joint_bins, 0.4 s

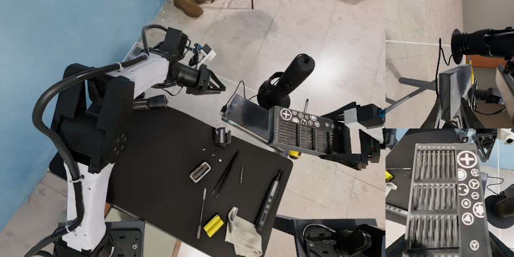R joints -12 80 54 -64 -51 -90, 243 -230 150, 17 76 -63, 98 -21 0, 89. L joints -20 140 100 -25 64 -18, 428 -8 47, -13 -91 -40, -22 -37 90, 22. Camera 118 85 587, 32 -2 -95, -1 -100 2

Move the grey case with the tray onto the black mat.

128 128 128 127 127 127 135 128 128 128 128 128 128 61
